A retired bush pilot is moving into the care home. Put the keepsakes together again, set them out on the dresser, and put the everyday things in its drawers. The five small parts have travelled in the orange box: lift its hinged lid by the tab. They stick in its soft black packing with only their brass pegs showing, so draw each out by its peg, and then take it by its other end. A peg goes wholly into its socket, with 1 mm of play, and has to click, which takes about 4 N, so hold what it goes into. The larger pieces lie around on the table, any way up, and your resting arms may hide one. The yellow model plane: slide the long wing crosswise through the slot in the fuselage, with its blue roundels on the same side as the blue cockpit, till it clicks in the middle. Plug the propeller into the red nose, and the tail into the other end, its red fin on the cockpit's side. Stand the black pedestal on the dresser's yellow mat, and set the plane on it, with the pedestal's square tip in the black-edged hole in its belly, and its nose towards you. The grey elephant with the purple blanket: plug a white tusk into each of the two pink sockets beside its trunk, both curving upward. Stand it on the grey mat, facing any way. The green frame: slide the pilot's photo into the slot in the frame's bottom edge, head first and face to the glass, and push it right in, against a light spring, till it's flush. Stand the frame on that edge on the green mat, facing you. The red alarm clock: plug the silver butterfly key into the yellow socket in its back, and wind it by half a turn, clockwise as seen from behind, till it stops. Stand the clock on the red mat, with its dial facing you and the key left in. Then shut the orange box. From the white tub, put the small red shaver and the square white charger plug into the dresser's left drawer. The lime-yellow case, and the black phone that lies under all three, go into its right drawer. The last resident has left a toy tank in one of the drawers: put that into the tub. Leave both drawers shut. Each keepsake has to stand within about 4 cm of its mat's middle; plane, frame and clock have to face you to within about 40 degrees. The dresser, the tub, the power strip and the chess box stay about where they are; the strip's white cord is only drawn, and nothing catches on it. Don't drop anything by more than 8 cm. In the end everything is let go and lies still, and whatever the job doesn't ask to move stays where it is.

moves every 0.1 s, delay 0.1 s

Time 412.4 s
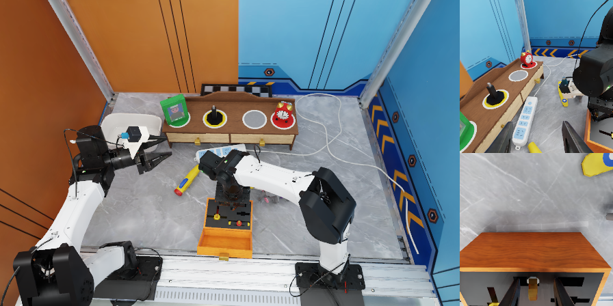C557 R496707331500600500600500492034 L451659356591515539538512408050

R498499500 L502504496498502499500
R498499500 L502504496498502499500
R498499500 L502504496498502499500
L502503496498502499500
L502503497
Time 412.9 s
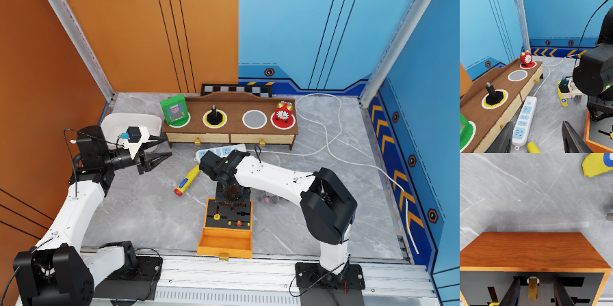C557 R496707331500600501600500492034 L451659356591515539537512408050

L501503497
L501503498
L501502498
L501502498
L501502498
L501502498
L501502498
L501502498
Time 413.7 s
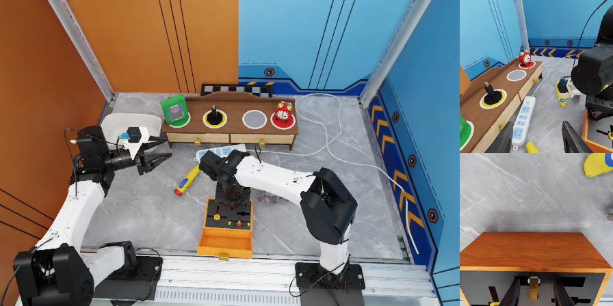C557 R496707331499600501600501492034 L452659356591515538537511408050

L501502499
L501502499
hold
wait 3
R501500499500501500467
R501500499500501500467
